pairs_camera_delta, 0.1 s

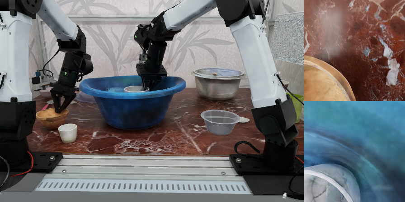R -18 -51 830, -22 74 64, 93 -5 37, 21. L -318 30 744, -29 95 7, 3 -6 100, 10. Camera 303, 0 -95 -31

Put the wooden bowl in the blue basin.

R: position x=+1 y=-3 z=-2 grip=+1 | L: position x=+0 y=-3 z=-2 rotation rx=-0.2 ry=+0.1 rz=+0.1 grip=-10
